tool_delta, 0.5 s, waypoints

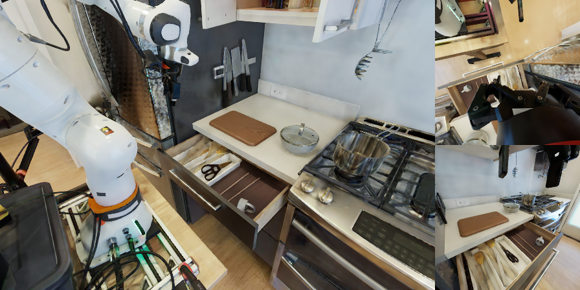R -207 350 802, -25 97 2, -43 -13 89, 88. Camera 627, -2 58 81, 100 3 0

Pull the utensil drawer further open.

R452421544505494491479
